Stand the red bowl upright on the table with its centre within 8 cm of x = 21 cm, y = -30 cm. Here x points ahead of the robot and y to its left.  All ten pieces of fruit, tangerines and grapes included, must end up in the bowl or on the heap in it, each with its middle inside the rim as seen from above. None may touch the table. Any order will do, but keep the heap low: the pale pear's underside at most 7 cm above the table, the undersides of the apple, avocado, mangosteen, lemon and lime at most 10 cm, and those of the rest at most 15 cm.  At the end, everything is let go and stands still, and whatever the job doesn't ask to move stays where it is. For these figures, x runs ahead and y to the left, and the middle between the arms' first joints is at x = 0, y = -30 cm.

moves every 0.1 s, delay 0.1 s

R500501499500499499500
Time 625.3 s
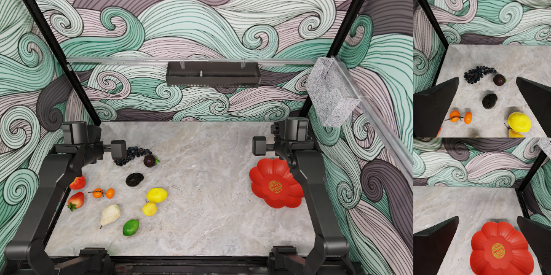C549 R563648373497562578600502503087 L411651373502564577600498500087

R500505495499498496500
R501511489498496492500
R501516484497493488500
R501523479496490485500
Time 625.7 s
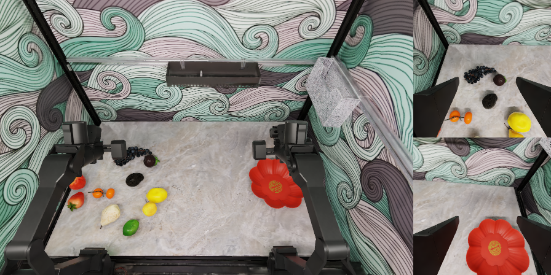C549 R564651370499564577599492508086 L411651373502564577600498500087

R502528475496488483500
R503532473495487480500
R503534471495486479500
R503537470494484478500
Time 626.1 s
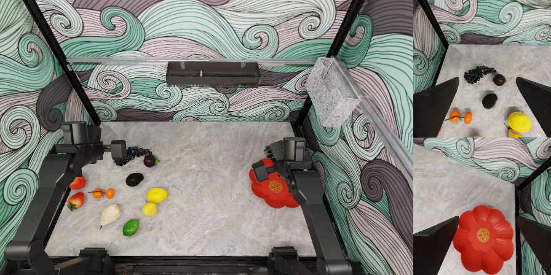C549 R565665357503570571589466530086 L411651373502564577600498500087

R504540469493483477500
R505540469493483477500
R504541470493482478500
R504541472492483479500
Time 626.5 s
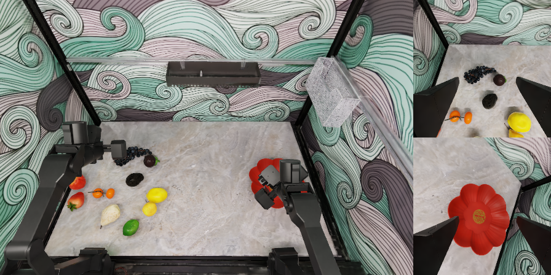C549 R566679346507575566568448552086 L411651373502564577600498500087

R504539475493484481500
R504535478494485483500
R504531481494486485500
R503525485495489488500
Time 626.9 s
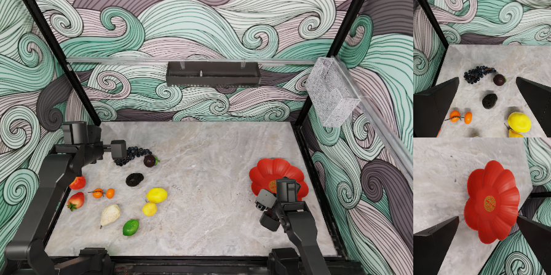C549 R568694336512579560539441571086 L411651373502564577600498500087

R503518489497492491500
R501511493498495495500
R500504498499498498500
hold
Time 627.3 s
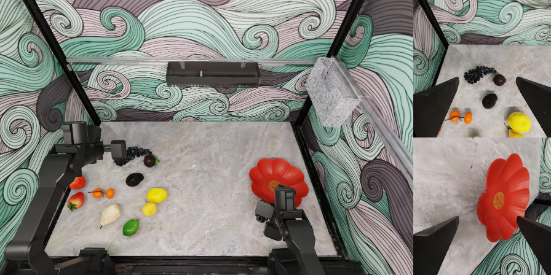C549 R568698334513580559530440574086 L411651373502564577600498500087

hold
hold
hold
R501506501500500500460
R501511503500500500460
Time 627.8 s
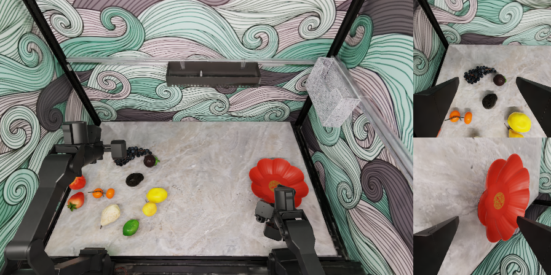C549 R569699334514579559531440574061 L411651373502564577600498500087

R501515504500499500469
R500515503500499500491
R500515503500500500508
R500515503
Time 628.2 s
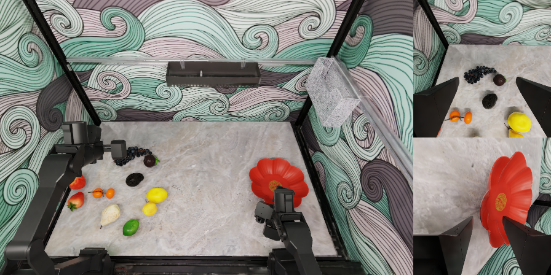C549 R569704336513579560530439573040 L411651373502564577600498500087

R502513506
R502511508
R502510508
R501509507
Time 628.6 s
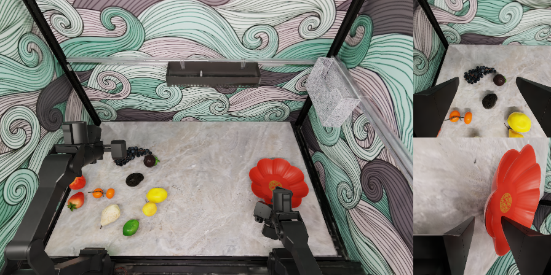C549 R570709338514580559531440574040 L411651373502564577600498500087

R501508507
R501507506
R501506504
R500503502500499500461
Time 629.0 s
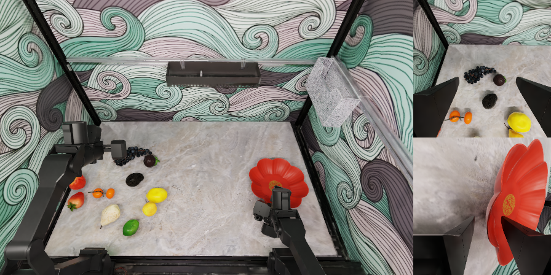C549 R570712340514580559531440574040 L411651373502564577600498500087

R500501500500499500461
R500500500500500500476
hold
hold
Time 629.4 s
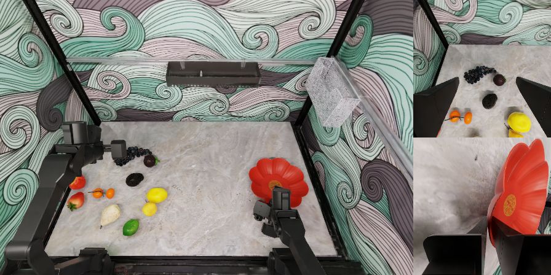C549 R570712340513580559530440574003 L411651373502564577600498500087

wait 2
R500495500
R500488500
R500484500
R500483500
R500484500
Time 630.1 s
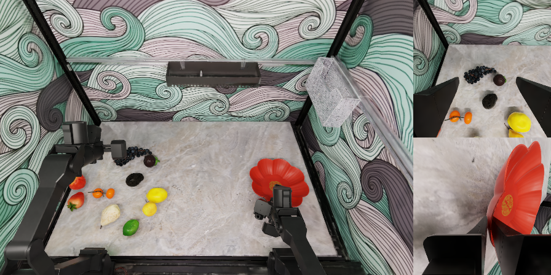C549 R570707340513581558530441575003 L411651373502564577600498500087

R500489501
R500495501
R500497501
R500498501
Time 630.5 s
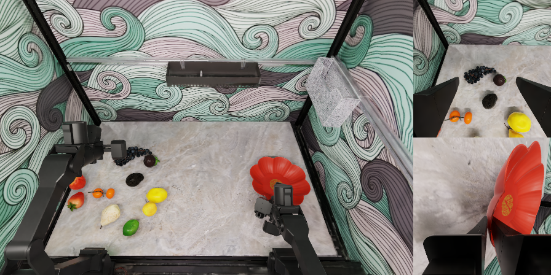C549 R570705340513580558530441575003 L411651373502564577600498500087

R500498501
hold
R496499501501497500497
R484500501501490500497
R468500500500482500497
R453500497499472500497
R443501492499466499497
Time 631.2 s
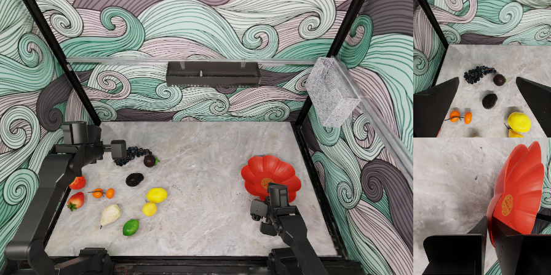C549 R559705340500580559513441580003 L411651373502564577600498500087

R436501484500461499497
R434500475500458500497
R438500466500458500497
R444500461501459500497
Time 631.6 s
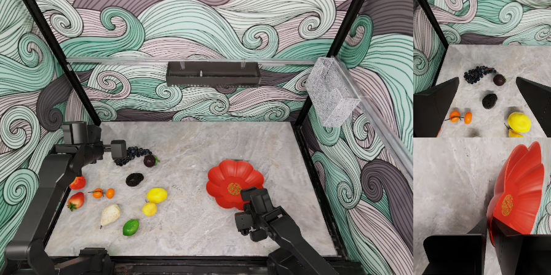C549 R534705331467581549467441574003 L411651373502564577600498500087

R453499459501463500497
R464500462501469500497
R474500468500476501497
R486500480500485501497
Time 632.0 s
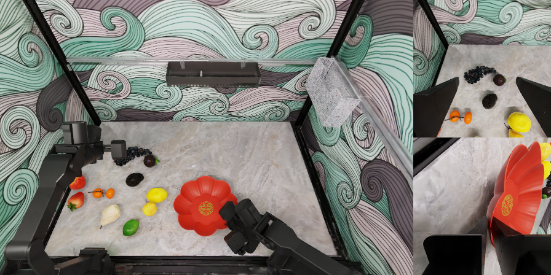C549 R518705316448580530438441552003 L411651373502564577600498500087

R495499492500494500497
hold
hold
hold
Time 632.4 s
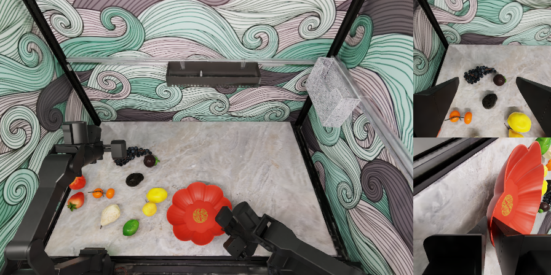C549 R517705315447580529436441549003 L411651373502564577600498500087

hold
hold
R499506500
R499512500
R500516500
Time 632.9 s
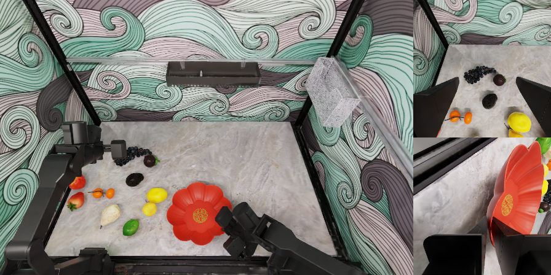C549 R517707315447580528436441549003 L411651373502564577600498500087

R500515500
R500514501
R500508500500500500528
R501504500500500500528
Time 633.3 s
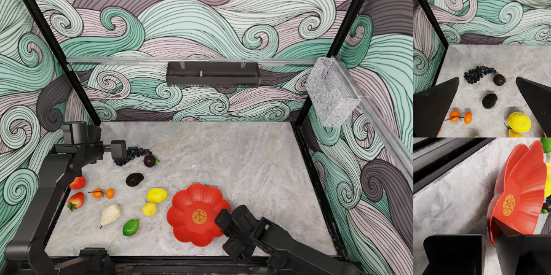C549 R517712315447580529437440549019 L411651373502564577600498500087

R501502499500500499523
hold
hold
hold
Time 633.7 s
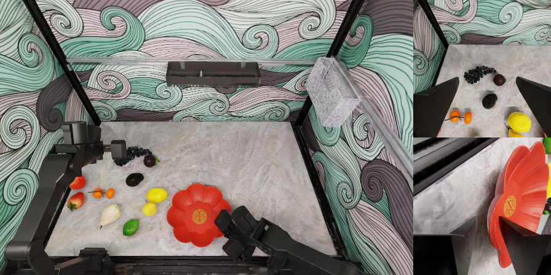C549 R517712315447580529436440549032 L411651373502564577600498500087

hold
R504496498
R507491497
R509489496
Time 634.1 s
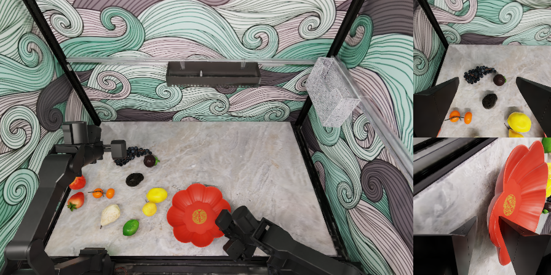C549 R518710315448580529437441550032 L411651373502564577600498500087

R508488495
R508488495
R506487497500499500540
R505486498500500500540
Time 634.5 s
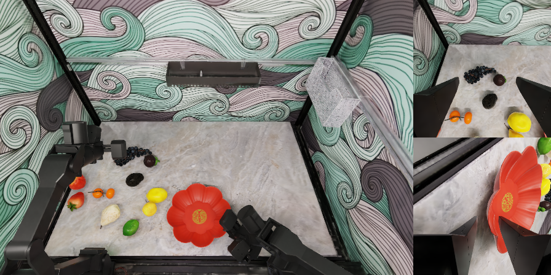C549 R521705313447580529436441549056 L411651373502564577600498500087

R504486498500500500540
R502492498500500500519
R501497500500500500506
hold
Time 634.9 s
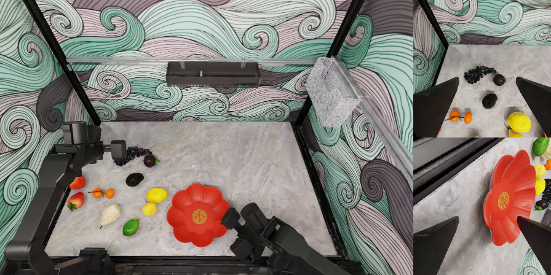C549 R522702312447580529436441549087 L411651373502564577600498500087

hold
hold
hold
R500497501
R501490504500503501500
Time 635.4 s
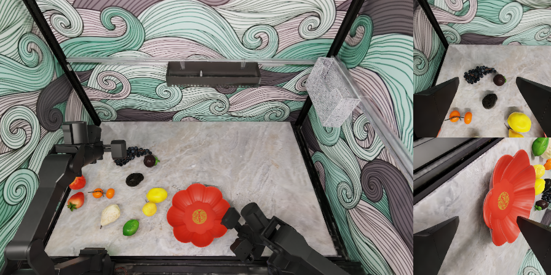C549 R522702313447580529437440549086 L411651373502564577600498500087

R501479509500507502500
R503468513499510503500
R506458516498513503500
R509451518498516504500
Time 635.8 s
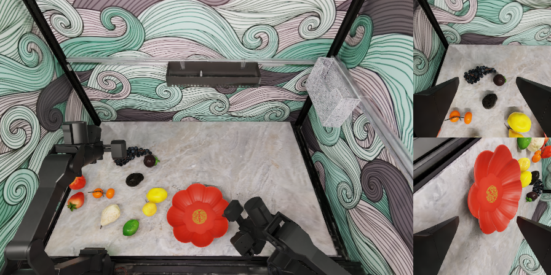C549 R524686318448577537448437558086 L411651373502564577600498500087

R512446519498518505500
R515442518498519506500
R518440516499520506500
R520440513499521506500
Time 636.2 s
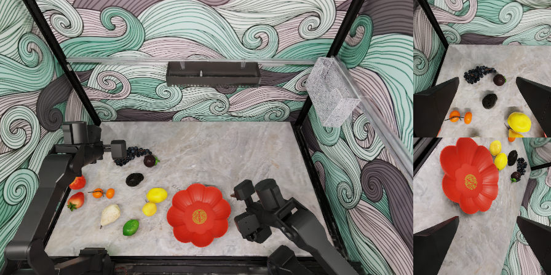C549 R530663325453574549471435570086 L411651373502564577600498500087

R523443511498521506500
R524445508499520507500
R523449503499519507500
R522454500499518506500
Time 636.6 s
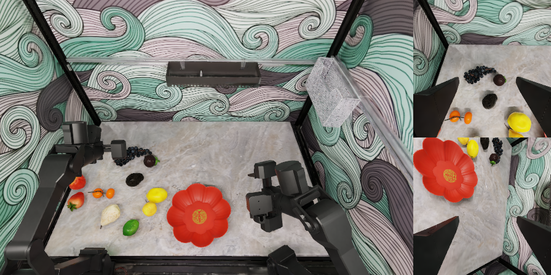C549 R539641327461570560498434575086 L411651373502564577600498500087

R521461498499517506500
R519467497500514505500
R515474497501511504500
R511481497501508503500
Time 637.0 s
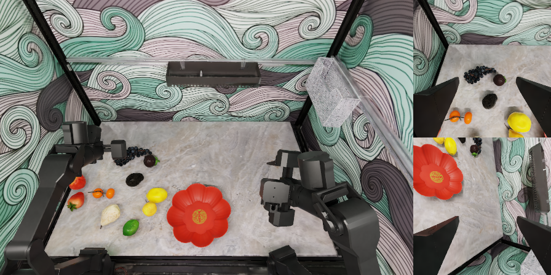C549 R546629326469567567516434574086 L411651373502564577600498500087

R506490498500505502500
R502496500
hold
hold
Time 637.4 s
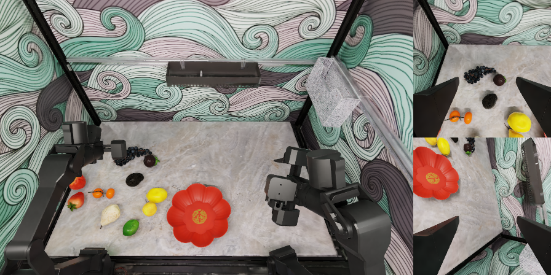C549 R547627325470567568519435573086 L411651373502564577600498500087

hold
hold
L496504502498498500500
L486514506494494500500
L471527511487488500500
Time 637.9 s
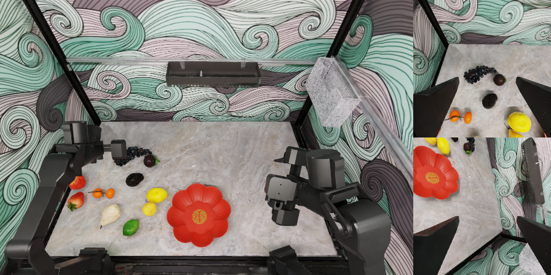C549 R547627325470567568519435573086 L409653374500566575600497502087

L457540512481482500500
L446549510478478501500
L440555504475476501500
L437556497474476500500
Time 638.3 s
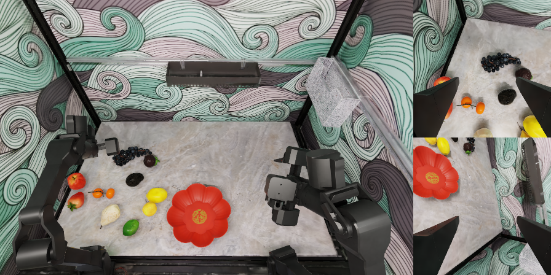C549 R547627325470567568519435573086 L389672377481585549595504530087

L439556489474476499500
L445552483477478499500
L454544481480482500500
L465533483484486500500
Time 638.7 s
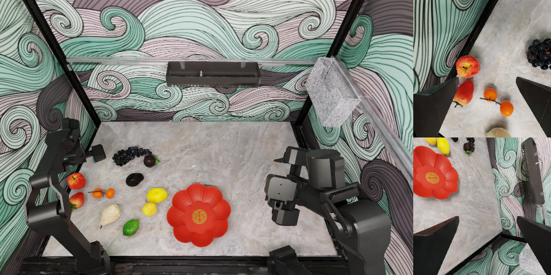C549 R547627325470567568519435573086 L366694370472596508581519555087

L479520489490491500500
L492508495496497500500
L498502499
hold
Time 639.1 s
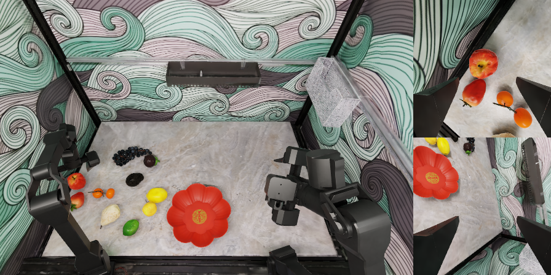C549 R547627325470567568519435573086 L362698367472596501578522558087

hold
hold
L498503501502495500500
L495506500503491500500
L493508501504489499500
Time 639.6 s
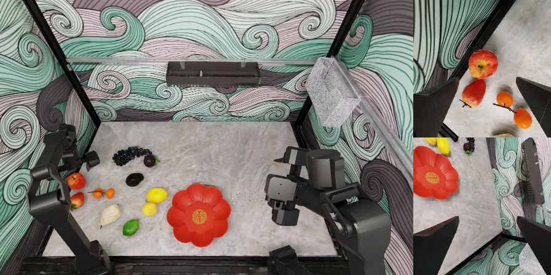C549 R547627325470567568519435573086 L361699368472596501574521564087

L492508502503489499500
L493511501502493500500
L495513501
L495515500
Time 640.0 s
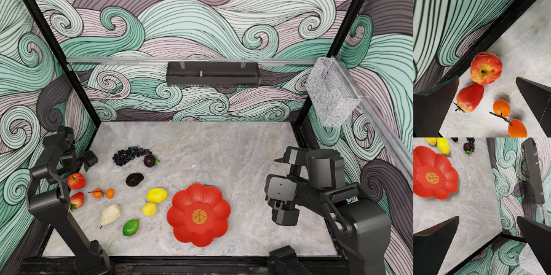C549 R547627325470567568519435573086 L359703368472596502568519571087

L495515500
L495515501
L495515501
L496514501
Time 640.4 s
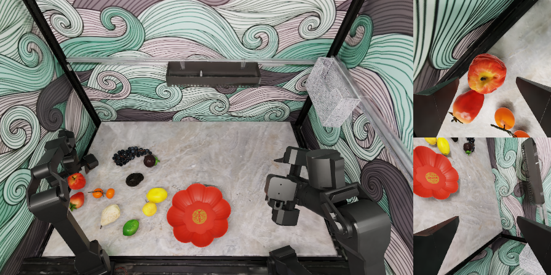C549 R547627325470567568519435573086 L357709368472596501568519571087

L495515500
L495514500
L495515500
L498508500500500500460
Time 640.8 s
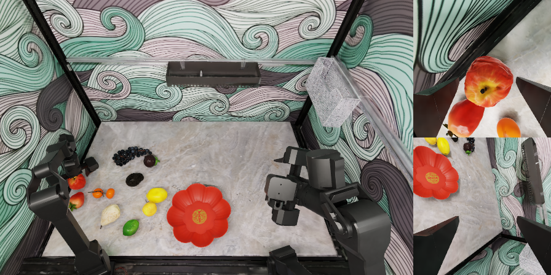C549 R547627325470567568519435573086 L355715368472596501568519571079

L500503500500500500460
L500500500500500500460
L500500500500500500460
L500500500500500500460
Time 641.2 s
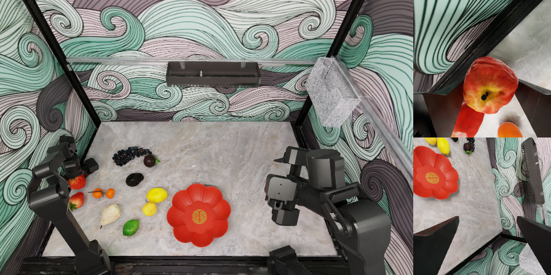C549 R547627325470567568519435573086 L355715368472596501568519571061

L500500500500500500460
hold
L499494500
L500488500
L500484500
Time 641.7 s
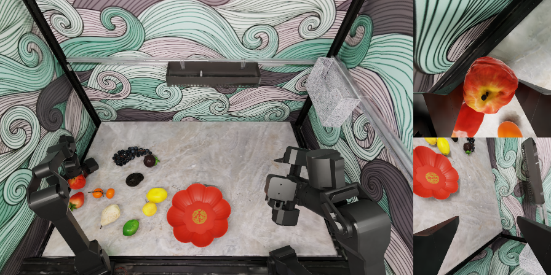C549 R547627325470567568519435573086 L355712368472596501568519571060

L500484500
L500485499
L500490500
L500490500
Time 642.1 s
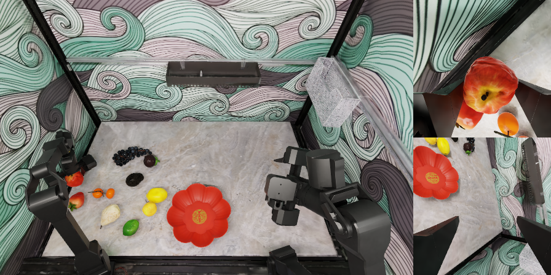C549 R547627325470567568519435573086 L355708368472596501568519571060

L500487500
L500484500
L500484500
L500485500
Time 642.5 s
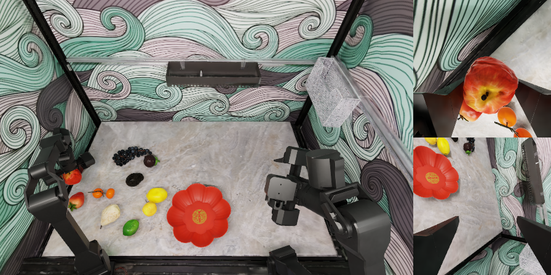C549 R547627325470567568519435573086 L355702368472596501568519571060

L500490500
L500496500
hold
hold
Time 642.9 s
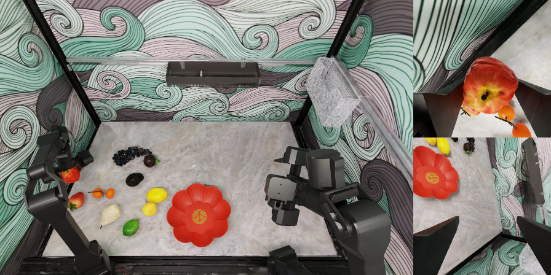C549 R547627325470567568519435573086 L355700368472596501568519570060

hold
L504500502500502500490
L513500508500505499490
L528500515499510498490
L543499522499515498490
L557500525498520497490
L570500526498524497490
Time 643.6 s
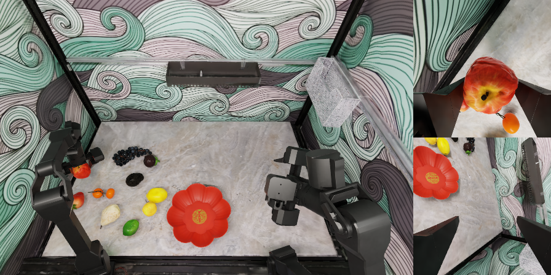C549 R547627325470567568519435573086 L371700376475597505581518556060

L582500522498527496490
L592500516497529496490
L599500508497532496490
L604500498496533496490
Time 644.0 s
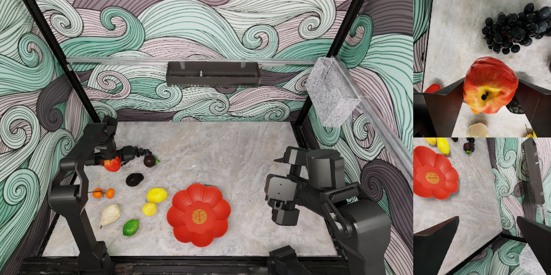C549 R547627325470567568519435573086 L406700383484598510597514518060

L607500486495535496490
L606498475495535496490
L601498464495534497490
L594498455496534498490
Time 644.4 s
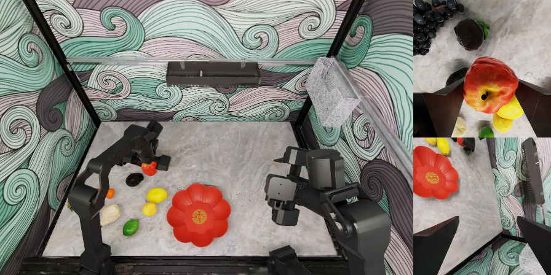C549 R547627325470567568519435573086 L448699374494599509595508470060

L585499447495533498490
L576499442495531498490
L564498442496528499490
L553498444496525499490
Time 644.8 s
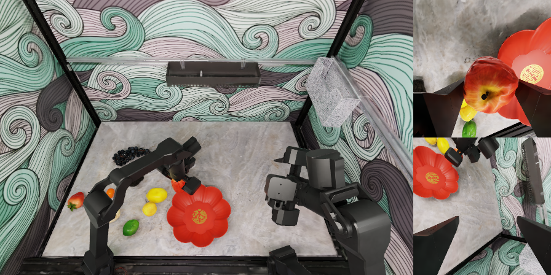C549 R547627325470567568519435573086 L482698349500600503570502429060

L541499449496521499490
L530499457497517500490
L521499467498513500490
L511500481499508500490
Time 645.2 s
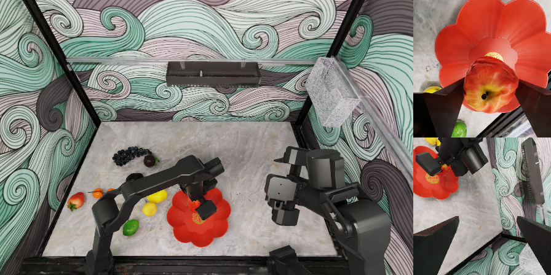C549 R547627325470567568519435573086 L493698334500600499553499415060

L504501492499503500490
L501500498
hold
hold
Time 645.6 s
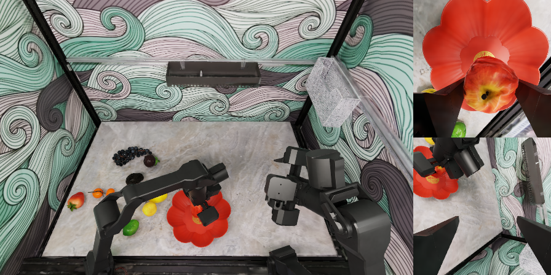C549 R547627325470567568519435573086 L493698333500600499552499414060

hold
hold
L500507500
L500512501
L500515501
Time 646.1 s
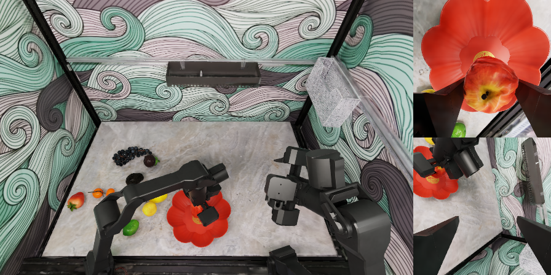C549 R547627325470567568519435573086 L493700333500600499552499414060

L501515500
L501515500
L500510500
L500510500
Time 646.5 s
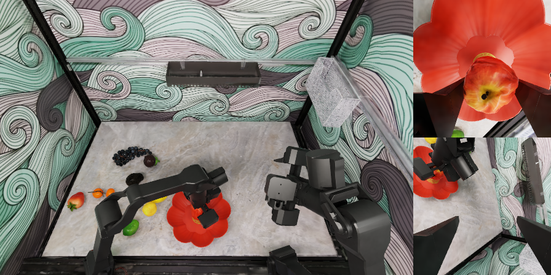C549 R547627325470567568519435573086 L493706333500600499552499415060

L501513500
L501516500
L501515500
L501515500
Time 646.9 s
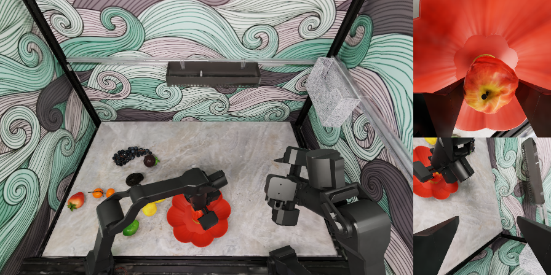C549 R547627325470567568519435573086 L493712333500600499552499415060

L500510500
L500504500500500500519
L500500500500500500519
L500500500500500500518
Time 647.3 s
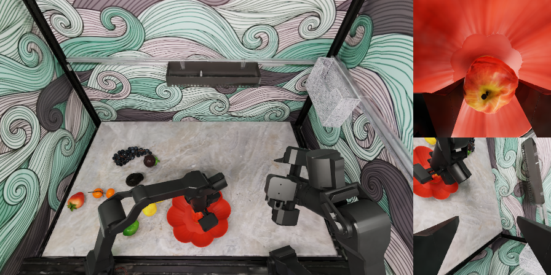C549 R547627325470567568519435573086 L493713333500600498552499415079

hold
hold
hold
hold
